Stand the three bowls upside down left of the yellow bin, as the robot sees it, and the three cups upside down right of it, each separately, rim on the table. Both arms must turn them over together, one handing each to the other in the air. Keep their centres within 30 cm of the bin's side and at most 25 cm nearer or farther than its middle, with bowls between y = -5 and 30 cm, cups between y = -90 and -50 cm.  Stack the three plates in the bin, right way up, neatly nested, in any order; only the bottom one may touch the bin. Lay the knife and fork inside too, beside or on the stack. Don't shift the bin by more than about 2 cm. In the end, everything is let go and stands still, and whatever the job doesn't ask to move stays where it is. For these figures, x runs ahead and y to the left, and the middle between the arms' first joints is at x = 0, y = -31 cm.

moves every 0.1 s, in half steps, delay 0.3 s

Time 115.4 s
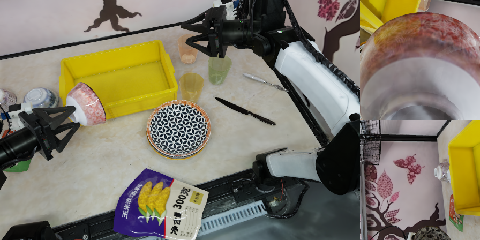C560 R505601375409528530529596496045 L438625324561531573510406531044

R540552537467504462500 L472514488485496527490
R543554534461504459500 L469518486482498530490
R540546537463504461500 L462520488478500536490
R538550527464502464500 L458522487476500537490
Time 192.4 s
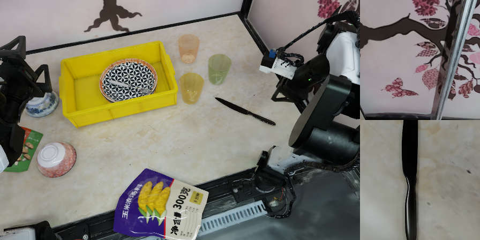C560 R572646358471593521551497586044 L410612364506497600496400497091

R499496498
R499496498
R499496498
R499496498
R498496499
R500496500
R500496500
R500496500
R500496500
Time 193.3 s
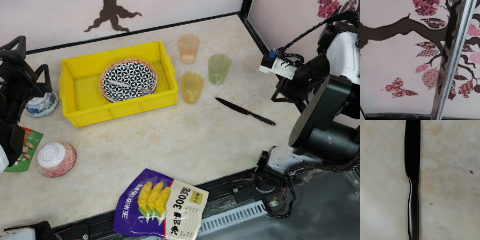C560 R571645358470593520551498586044 L410612364506497600496400497091

R500496500
hold
R493520502502500501509
R488544505502500501509
R480574507502502501505
R477592510
R477582517
R481580524504504499500
R483582525504504499500
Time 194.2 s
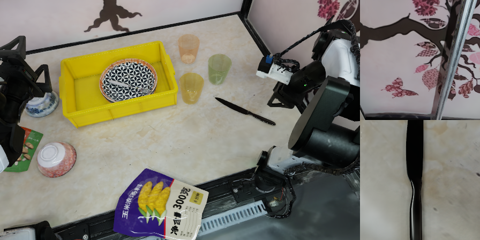C560 R569652357469593520551498586053 L410612364506497600496400497091

R485576519
R487570517
R489560520
R490548514
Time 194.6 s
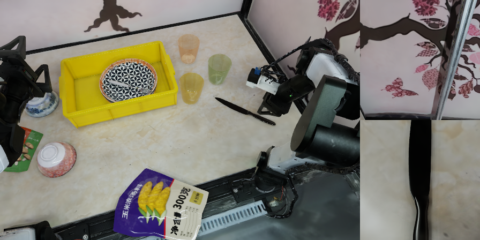C560 R566663358469593519550499586053 L410612364506497600496400497091

R491546510
R492542508
R491544504
R490538499
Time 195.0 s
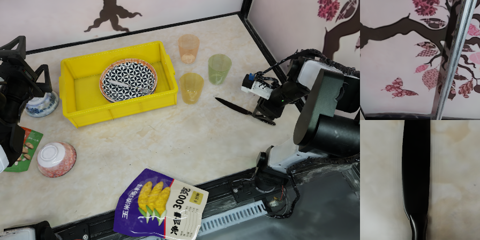C560 R564670360469593521551498586053 L410612364506497600496400497091

R492534500
R492532500
R490536497
R489538495
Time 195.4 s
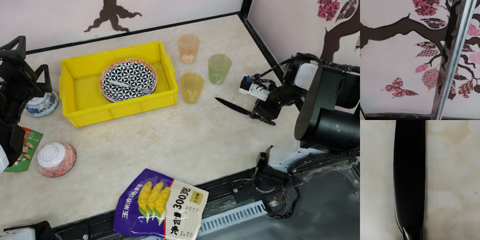C560 R564674361469593522551497586053 L410612364506497600496400497091

R491538496
R491532494
R493526494
R494520492
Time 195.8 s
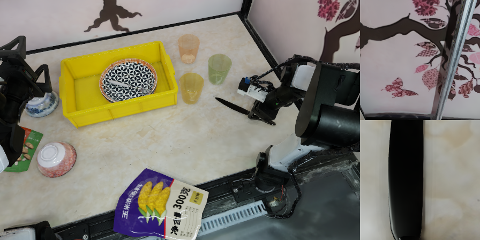C560 R563677362469593522551497586053 L410612364506497600496400497091

R494520492
R494520490
R494520490
R495520488494502498500
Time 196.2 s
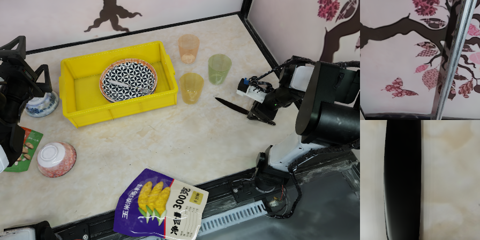C560 R563678362469592523551496586053 L410612364506497600496400497091

R495520488494502498500
R495520488494502498500
R495520488
R495520488
R497518489
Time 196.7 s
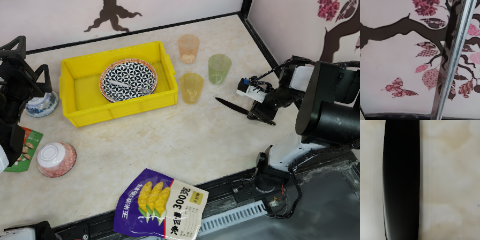C560 R563678363469592523552496585053 L410612364506497600496400497091

R497516489
R497516489494500498460
R497516489494500498460
R502514492497500497465
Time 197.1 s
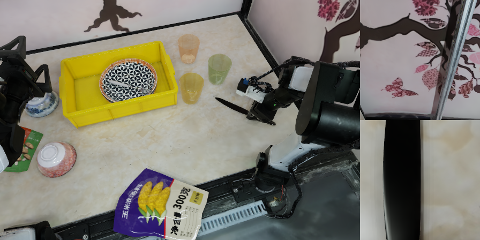C560 R562678363469592523552496585053 L410612364506497600496400497091

R505514497497500495485
R505514497499500496486
R507514498499500496486
R507514498499500496486
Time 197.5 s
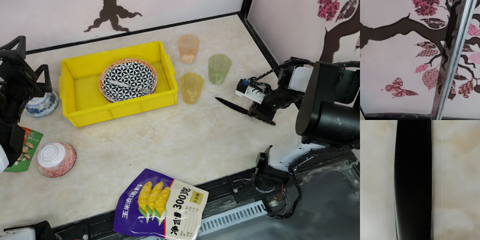C560 R561678362468592522552498585014 L410612364506497600496400497091

R505514497
R505514497
R505514497
R505514497
R505514497
R505514497
R507514498
R505514497
R505490497
R505466497
R505426495
R506386502
R503360503
R498356493
R469372486492498500490
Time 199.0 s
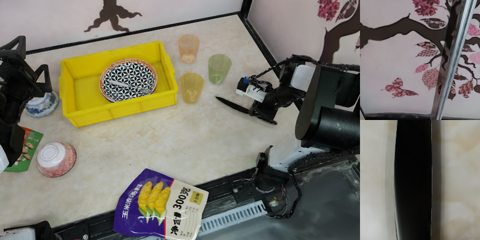C560 R561673361469593521552499585014 L410612364506497600496400497091

R441386487489498501490
R420424491489498501490
R419456501491502502490
R421478508494506500490
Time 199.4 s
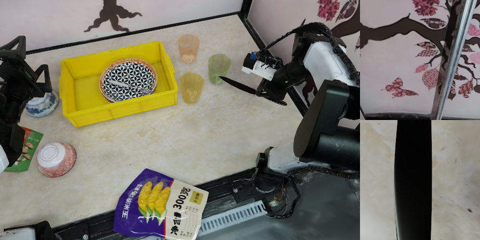C560 R560651365469592525551494586014 L410612364506497600496400497091

R453484512496508499490
R452484527501510498490
R445486537504508499490
R425488542506504500490
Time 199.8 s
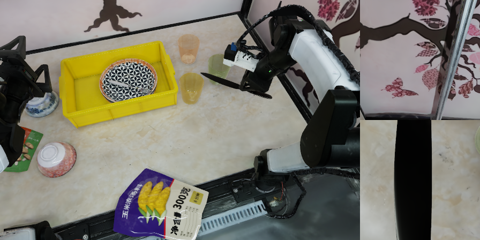C560 R545644363467593518546499589014 L410612364506497600496400497091

R446486540508506500490
R447484544510508501490
R440482546510508501490
R419482549512504501490
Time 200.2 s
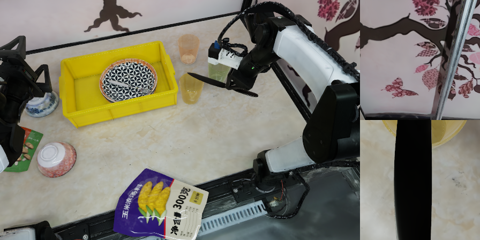C560 R535645365467593515545502589014 L410612364506497600496400497091

R441482544512504503490
R442482547512506503490
R435480549512506503490
R414480552512502503490
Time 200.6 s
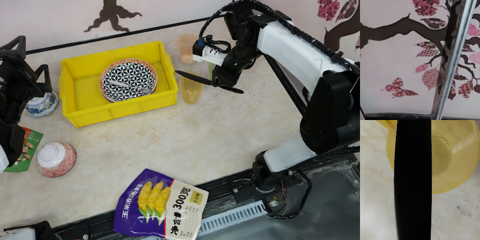C560 R524645368467593514544502590014 L410612364506497600496400497091

R435482543512502503490
R437482543512504503490
R434480547514506504490
R413480549514502504490
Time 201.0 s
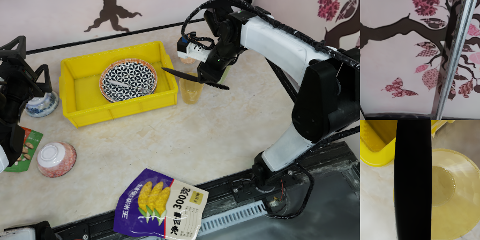C560 R514645371467593514543502590014 L410612364506497600496400497091

R433482542513502506490
R435482543511504505490
R430480546511504505490
R410478551511502505490
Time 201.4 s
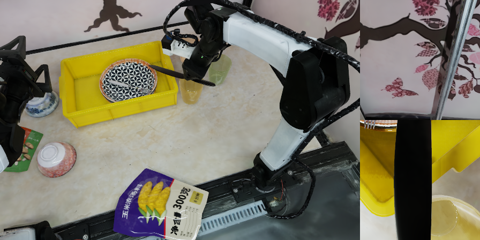C560 R503645374467593514542501591014 L410612364506497600496400497091

R432482538511502505490
R435484535509502504490
R432482538509502504490
R411480547511500505490
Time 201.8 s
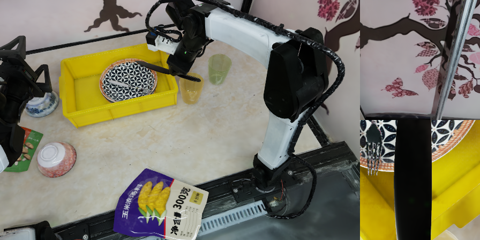C560 R492645379466593515541500591014 L410612364506497600496400497091

R431486534510500503490
R437488529508502502490
R434486530506502502490
R415484540507502504490
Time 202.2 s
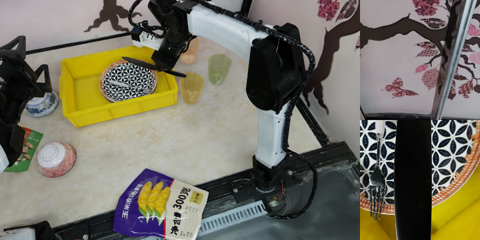C560 R481645383465592516539499592014 L410612364506497600496400497091

R436488531507500504490
R449514522504502499490
R458528520501502496490
R452532527
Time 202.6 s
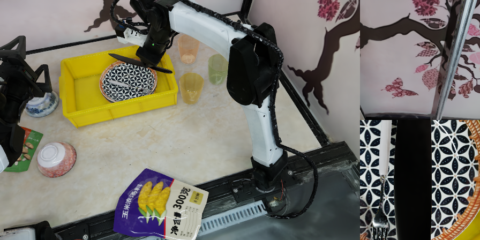C560 R470644386464592516538499592014 L410612364506497600496400497091

R463538521502502499490
R481534516502502499490
R487522517506502500490
R489516518508502502490
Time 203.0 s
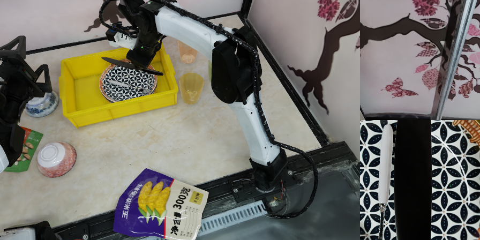C560 R464651388466593514538500593014 L410612364506497600496400497091

R489520518508502502490
R490524516506502502490
R490520516508502502490
R487520517507502504490
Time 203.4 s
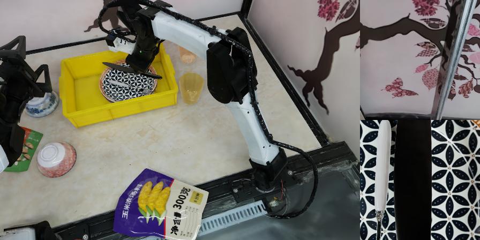C560 R463655388468594512538501593014 L410612364506497600496400497091

R490522516508502502490
R487518517507502504490
R487510517509502504490
R487506517507502504490
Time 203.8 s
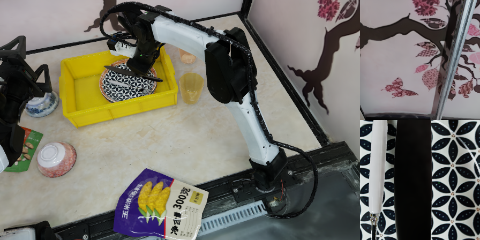C560 R463659387469594512538501593014 L410612364506497600496400497091

R488502515507502504490
R490498516507502504490
R490498516507502504490
R490500514508500502490
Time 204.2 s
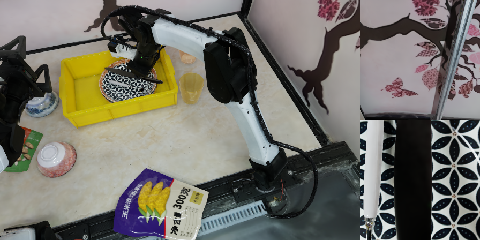C560 R463660388468594512538501593014 L410612364506497600496400497091

R490500514508500502490
R490500514508502502490
R490500514508502502490
R490498514507500504490
R490498514507500504490
R490500514507500504490
R490498514507500504490
R490498514507500504490
R490498514507500504490
R490496514507500504490
R491498512506500502490
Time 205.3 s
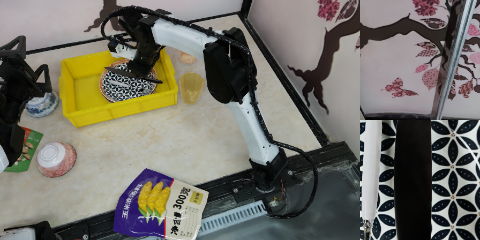C560 R463661388468594513538500592014 L410612364506497600496400497091

R491498512506500502490
R491496512505500503490
R491496512507500504490
R491496512506500502490
R491496512506500502490
R491496512507500504490
R490496514507500504490
R490496514507500504490
R490496514507500504490
R490496514507500504490
R491496512507500504516
R490494514507500504516
R491494512507500504514
R491494512506500502500
R491470512507500504500
R491444512509500506500
R500410508510512511517
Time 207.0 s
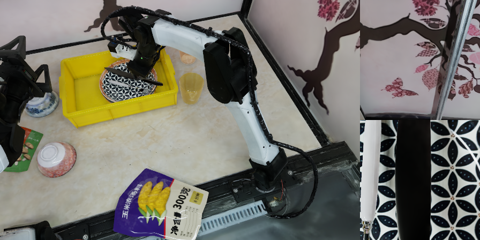C560 R463661388468594513538500592028 L410612364506497600496400497091

R511386505507522514517
R527392499502536515509
R535394499502546517500
R542414499499552518500
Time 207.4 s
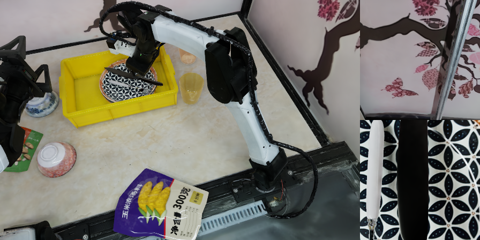C560 R463657388468594513540501592041 L410612364506497600496400497091

R548444498496556515500
R547464502494558515500
R543468509496560515500
R540464513497560518500
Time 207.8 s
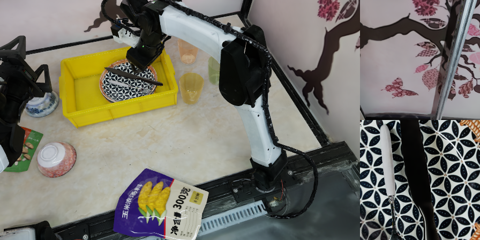C560 R467646385466593516556506583045 L410612364506497600496400497091

R540456515499560518500
R540454515499560518500
R540456515499560518500
R540460513499562518500
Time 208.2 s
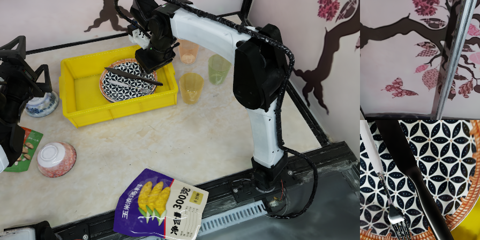C560 R475646382469594517575514564045 L410612364506497600496400497091

R543464509500562516500
R543464511500560516500
R543462511500560516500
R544464514500560516500
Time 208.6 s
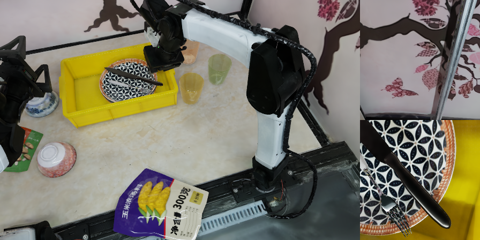C560 R482644380470593519589521540045 L410612364506497600496400497091

R544466512500562516500
R545466510498562516500
R545468508498560516500
R547468508498560514500
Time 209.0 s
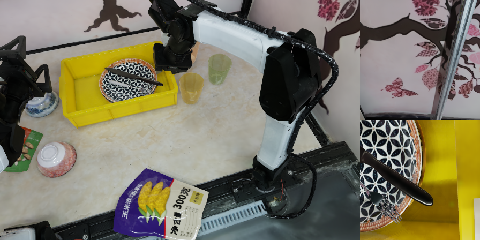C560 R489642378472594521596526514045 L410612364506497600496400497091

R550472505496560514500
R553474504495560511500
R553476502495560511500
R556476500495560511500
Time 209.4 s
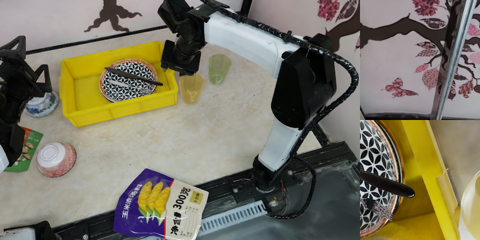C560 R496640377473593523594531486045 L410612364506497600496400497091

R556478498493560511500
R556478498493560511500
R552480499494556509500
R541484501497544505500
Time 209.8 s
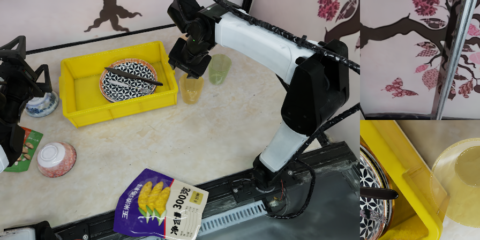C560 R503639375475594524585533459045 L410612364506497600496400497091

R537486501499538504500
R534486503501534502500
R536486503501532502500
R533484507501530502500
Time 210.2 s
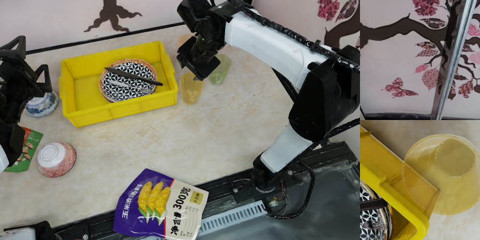C560 R509638373477594524571533438045 L410612364506497600496400497091

R533484507503528503500
R532486504501528502500
R530486504504524501500
R523486506504518499500
